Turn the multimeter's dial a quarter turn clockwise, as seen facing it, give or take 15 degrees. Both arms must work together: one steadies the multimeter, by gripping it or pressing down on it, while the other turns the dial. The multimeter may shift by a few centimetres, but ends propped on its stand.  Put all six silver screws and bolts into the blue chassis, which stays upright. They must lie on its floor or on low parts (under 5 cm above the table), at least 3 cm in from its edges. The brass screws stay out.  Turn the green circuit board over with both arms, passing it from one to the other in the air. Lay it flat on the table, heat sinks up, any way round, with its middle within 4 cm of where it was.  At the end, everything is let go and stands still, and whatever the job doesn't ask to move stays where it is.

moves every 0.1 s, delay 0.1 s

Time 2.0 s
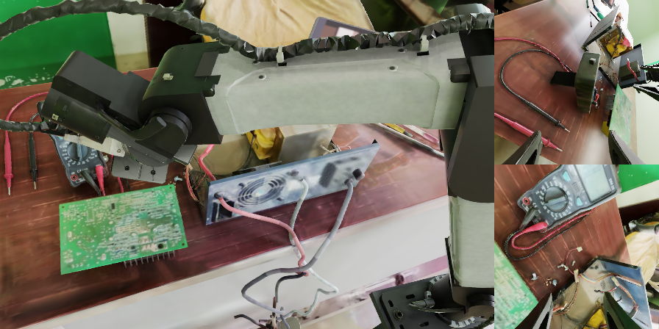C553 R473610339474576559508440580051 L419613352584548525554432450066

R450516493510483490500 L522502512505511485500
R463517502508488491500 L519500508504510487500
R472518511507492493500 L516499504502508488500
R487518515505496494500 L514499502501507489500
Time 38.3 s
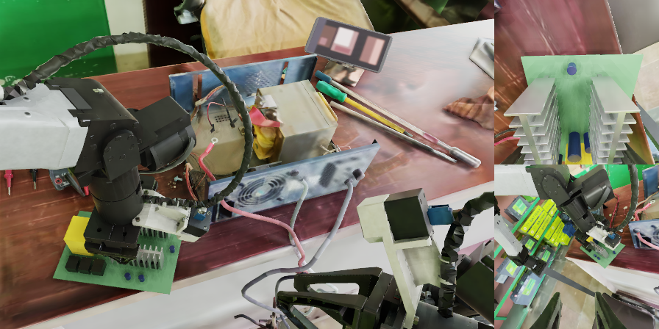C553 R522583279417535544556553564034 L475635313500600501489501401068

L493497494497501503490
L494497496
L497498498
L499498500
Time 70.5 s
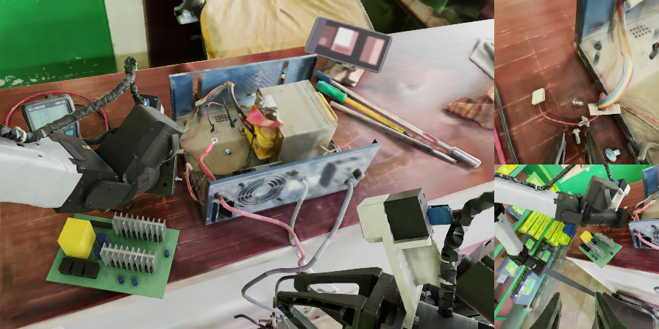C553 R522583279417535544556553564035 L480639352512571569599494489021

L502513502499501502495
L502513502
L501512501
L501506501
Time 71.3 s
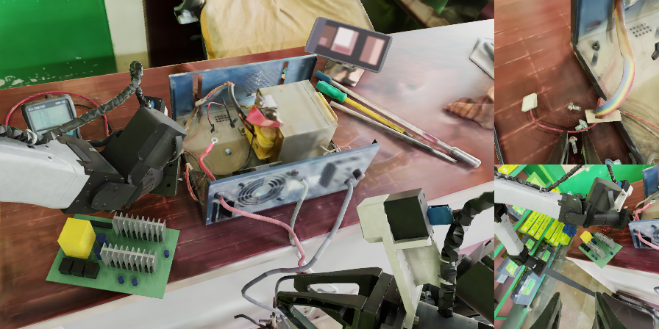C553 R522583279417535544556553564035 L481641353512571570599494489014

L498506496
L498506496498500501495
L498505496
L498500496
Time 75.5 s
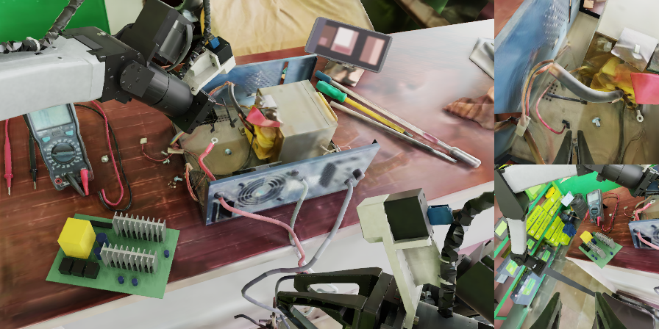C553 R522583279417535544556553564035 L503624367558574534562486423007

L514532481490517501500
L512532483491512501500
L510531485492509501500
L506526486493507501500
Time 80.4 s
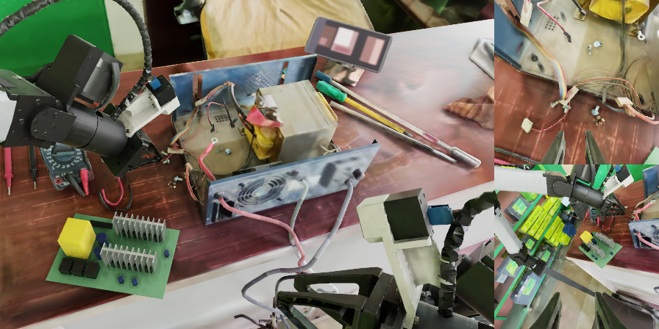C553 R522583279417535544556553564035 L480630349552577537562496421022

L502518505507498498500
L502511507505499498500
L501510505503499499500
L500513501
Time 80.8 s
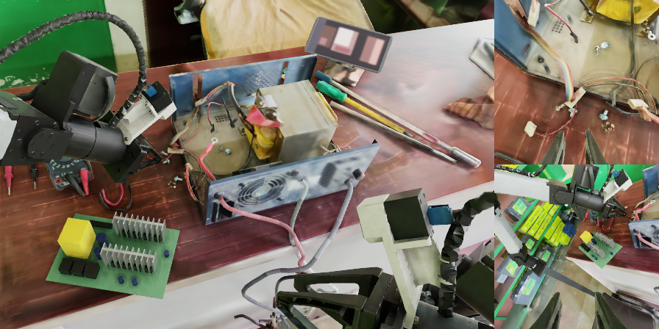C553 R522583279417535544556553564035 L480632351553573544563501422022

L499515499
L498516498
L498517498
L498515497
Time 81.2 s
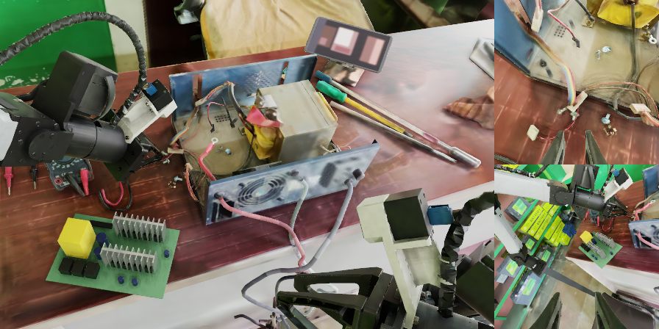C553 R522583279417535544556553564035 L480632352553572545563501422022

L499509498
hold
L501498501
hold
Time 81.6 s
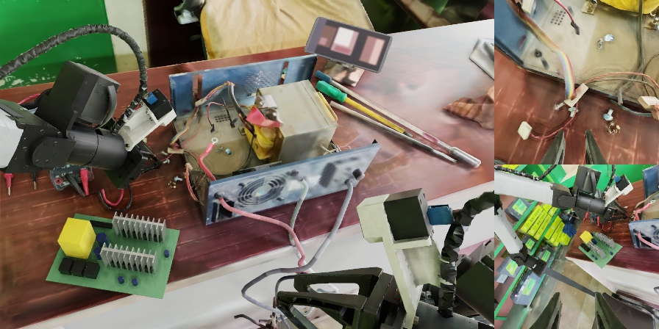C553 R522583279417535544556553564035 L479636351552573544563501422022

hold
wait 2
L498496499499506499500
L497492499499512497500
L498484494498526494500
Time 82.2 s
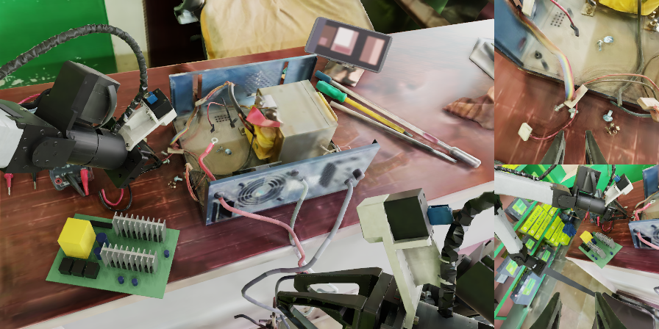C553 R522583279417535544556553564035 L480636351554573543562501421022

L499476492497537492500
L503474490497542490500
L506481483496543491500
L512501474494536493500
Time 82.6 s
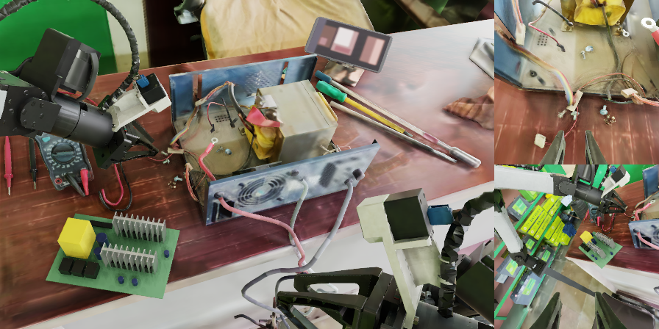C553 R522583279417535544556553564035 L479629353567569526537499407022

L516517471493529495500
L514521475493519496500
L511517484495512496500
L509504489497507496500
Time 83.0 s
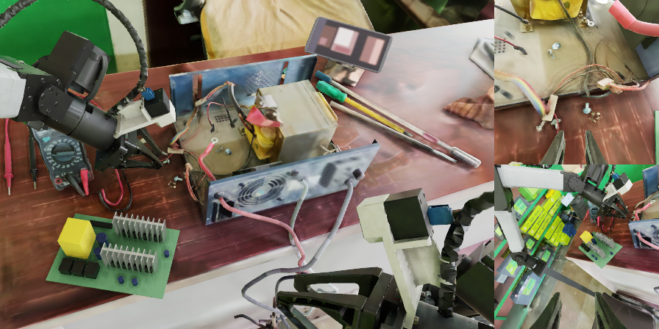C553 R522583279417535544556553564035 L482635348573568506514493401022

L508495494499505496500
L506492496500504496500
L505492497499504496500
L505492497499503496500
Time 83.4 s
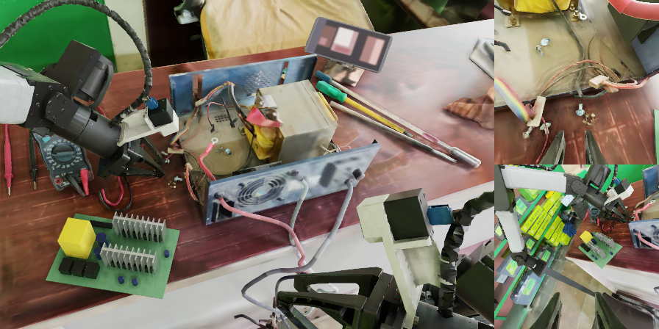C553 R522583279417535544556553564035 L483637347573568503512492401022

L504492497499503496500
L503494498499503497500
L502495499
L501497499
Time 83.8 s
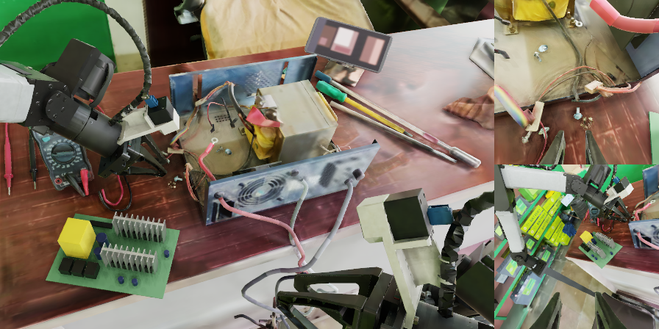C553 R522583279417535544556553564035 L484635346575566502509492401022

L499502498
L498504498
L498504499
L498503499
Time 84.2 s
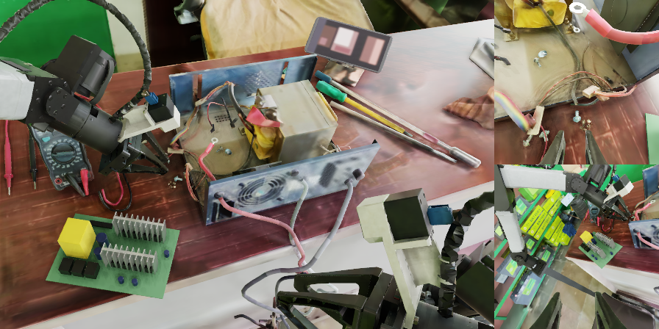C553 R522583279417535544556553564035 L484634346576565501508492401022

L499502500
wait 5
L506507500499496502500
L513512499499492503500
L516515500499491504500
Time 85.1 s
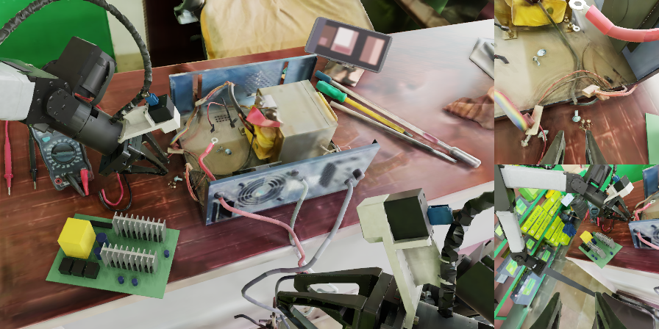C553 R522583279417535544556553564035 L485635346576565501509491401022

L517515500499490505500
L511513505500492504500
L504512507501493503500
L500512507501495502500
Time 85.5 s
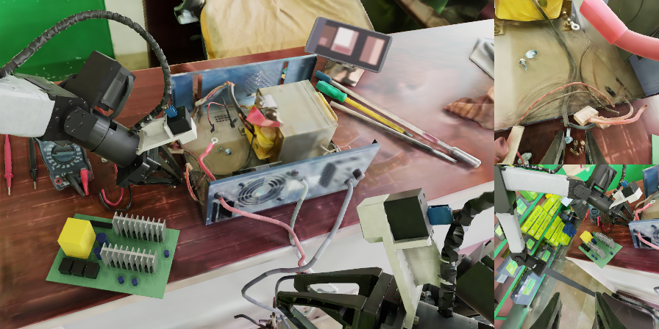C553 R522583279417535544556553564035 L490638344573568503514489402022

L499511506501496502500
L499508505501497501500
L499505504501497501500
L498505503501497501495
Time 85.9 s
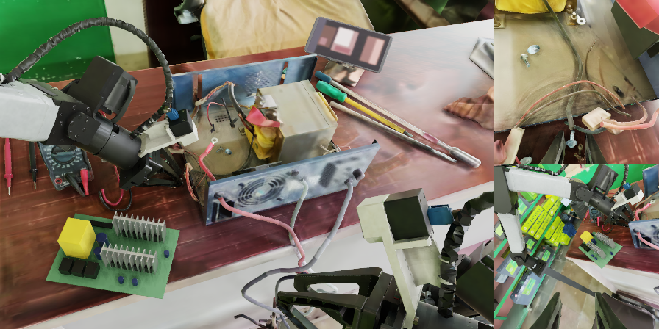C553 R522583279417535544556553564035 L490641345573568504515489402022

L498505503501497502495
L498505502500497502500
L498504502500497502500
L498504502
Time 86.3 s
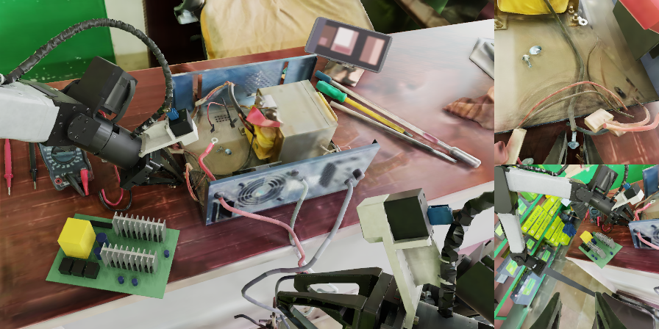C553 R522583279417535544556553564035 L490641345573568505516490402018

L497504501
L497504500500499502495
L497504499500499502495
L497504498499499502494
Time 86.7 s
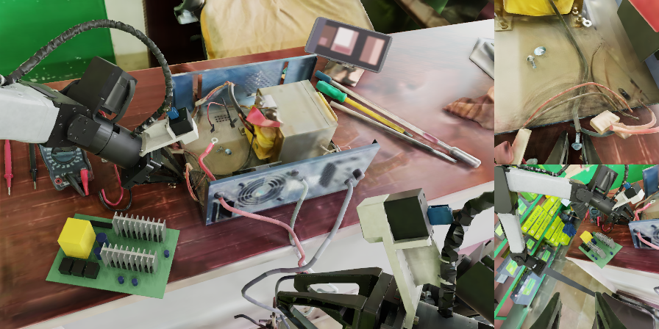C553 R522583279417535544556553564035 L490641346573567507518491402014

L498504497498500502495
L498503496498500502495
L498503496
L498497496
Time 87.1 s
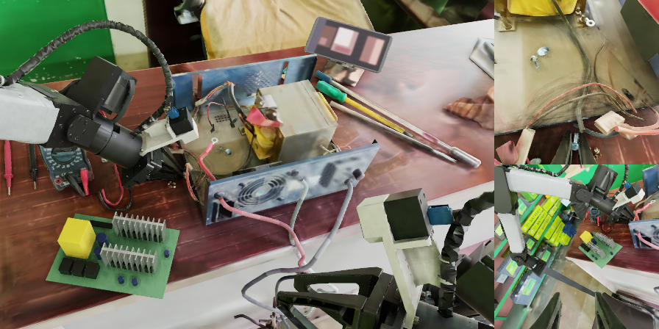C553 R522583279417535544556553564035 L490641347573568508518493402009

L498492495
L499482495
L499473496
L500474499
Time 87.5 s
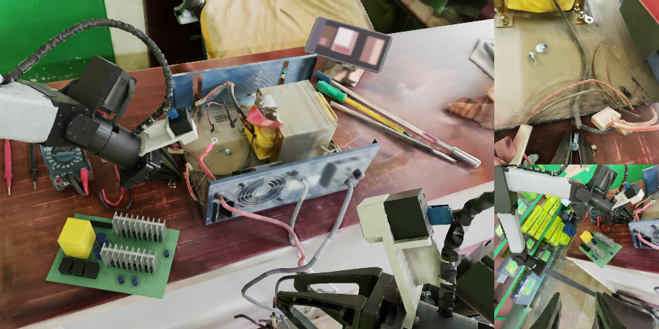C553 R522583279417535544556553564035 L489641346572569507519491402008

L503474502
L506474505503501496500
L507474507505501495500
L508474508505501495500
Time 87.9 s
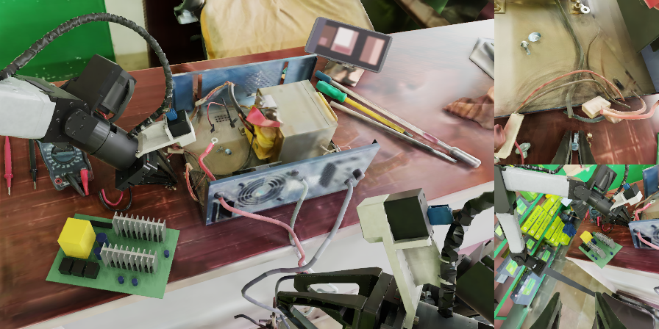C553 R522583279417535544556553564035 L488641344569572504520487403008

L508474508505501495500
L508475508505501495500
L508476509506501495500
L508479508505501495500
